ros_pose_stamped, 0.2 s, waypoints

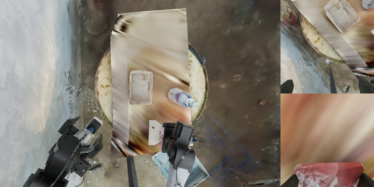R 417 -41 973, 4 0 -100, -78 -62 -3, 86. L 275 263 1183, 50 0 -86, -1 -100 0, 92. Camera 476 296 1850, 0 -13 -99, 65 -76 10
right_pose: {position: {x: 0.4170, y: -0.0411, z: 0.9733}, orientation: {x: -0.901, y: 0.433, z: -0.018, w: 0.007}}
right_gripper: {position: 0.0859}
left_pose: {position: {x: 0.2752, y: 0.2634, z: 1.1834}, orientation: {x: 0.965, y: -0.006, z: 0.261, w: 0.000}}
left_gripper: {position: 0.0922}

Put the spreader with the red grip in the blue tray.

right_pose: {position: {x: 0.4005, y: -0.0683, z: 0.9723}, orientation: {x: -0.900, y: 0.436, z: -0.018, w: 0.002}}
right_gripper: {position: 0.0448}
left_pose: {position: {x: 0.2752, y: 0.2634, z: 1.1834}, orientation: {x: 0.965, y: -0.007, z: 0.261, w: 0.000}}
